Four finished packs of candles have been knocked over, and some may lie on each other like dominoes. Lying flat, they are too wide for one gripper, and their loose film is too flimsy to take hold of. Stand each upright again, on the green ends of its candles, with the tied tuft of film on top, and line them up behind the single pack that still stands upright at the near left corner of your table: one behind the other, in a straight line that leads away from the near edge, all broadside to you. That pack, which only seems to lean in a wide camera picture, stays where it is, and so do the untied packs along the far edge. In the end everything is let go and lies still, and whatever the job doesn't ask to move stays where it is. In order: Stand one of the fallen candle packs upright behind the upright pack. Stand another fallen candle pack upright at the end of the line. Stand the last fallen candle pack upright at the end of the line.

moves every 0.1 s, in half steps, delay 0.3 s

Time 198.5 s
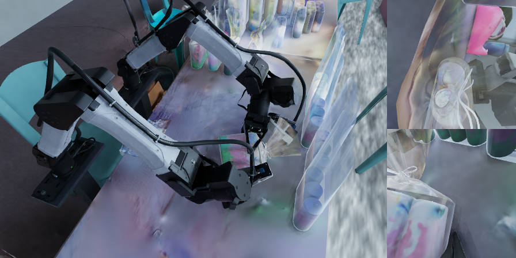C549 R524647335564562545528536411000 L525637348473538412497408461039

R518464470493502490500 L518420526528476483490
R511486474494502495500 L524438532534472481490
R513488473494502495500 L533460540537468483490
R515486473494504493500 L538474545539466484490
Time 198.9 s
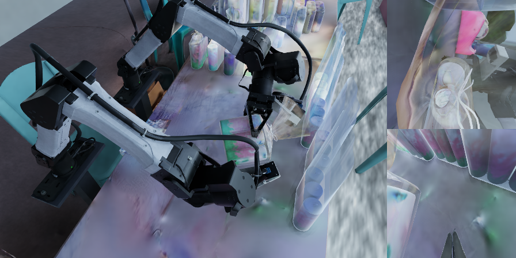C549 R525636328567560543528534410000 L526620349479544413494410456039

R511492474494504495500 L542484550539464484490
R504502480 L546488555539462484490
R504504486 L552490562539460482490
R502508493 L554494569539458484490
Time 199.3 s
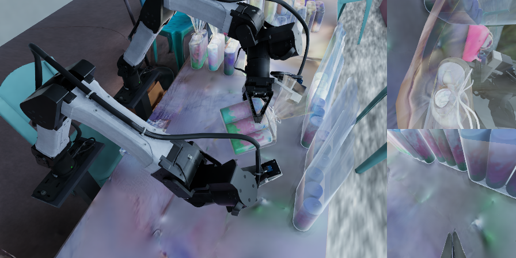C549 R526634327568559543529533410000 L528613355494560420495420440039

R501512498 L556502577541458484490
R499512498 L558508583541456484490
R499512498 L561510586543456483490
R500510500 L560510591543454483490
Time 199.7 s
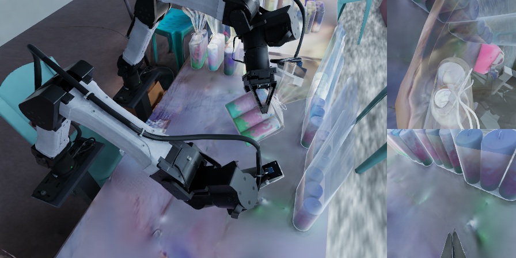C549 R526633325569559542528531409000 L533611362512573433500432426039

R500510500 L560512595543454483490
R498510501 L561510599544454481490
R501506502 L558506604544452481490
L557504606546452480490
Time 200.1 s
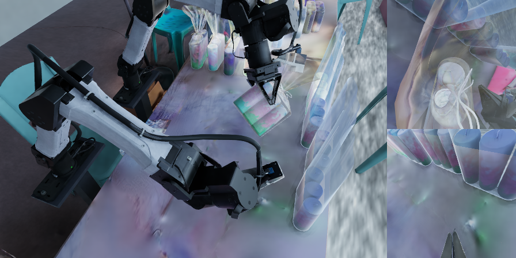C549 R527633325569559541528531409000 L538613370526582449508445417039

L554504611546452480490
L553502614548452479490
L549500617548450479490
L547498617550450479490
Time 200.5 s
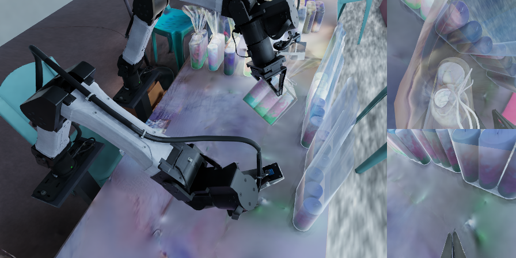C549 R527634325569560541528531409000 L546615382541587473522461411039

L543496617550450479490
L539496618552450478490
L537496618553450480490
L535496619553450480490
